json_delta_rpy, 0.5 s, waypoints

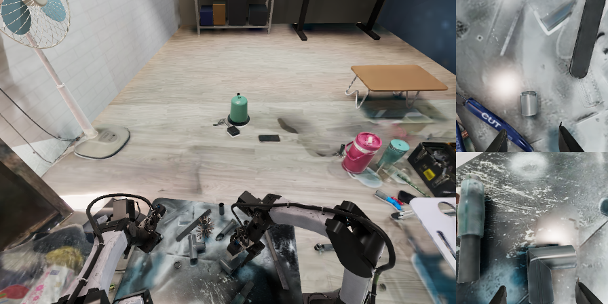R 153 20 65, -47 53 -71, 74 67 0, 54. L 230 316 62, 31 -21 -93, -54 -84 1, 39. Camera -84 55 848, 68 -2 -73, -3 -100 0

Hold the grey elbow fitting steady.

{"right": {"position": {"x": 2.1, "y": -2.7, "z": -17.7}, "rotation": {"roll": -0.3, "pitch": 0.2, "yaw": 1.7}, "grip": 0.58}, "left": {"position": {"x": -0.8, "y": 0.9, "z": -16.1}, "rotation": {"roll": 0.0, "pitch": -0.1, "yaw": 2.3}}}
